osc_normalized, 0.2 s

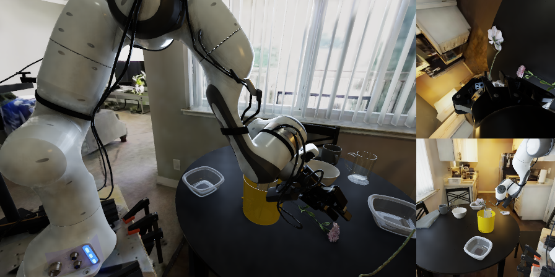R 588 -367 192, 36 -71 -61, 22 70 -68, 40. Camera 59 -512 608, 51 76 -40, 83 -56 0

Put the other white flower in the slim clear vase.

[0.061, -0.192, -0.131, 0.062, -0.091, -0.154, 0.09]
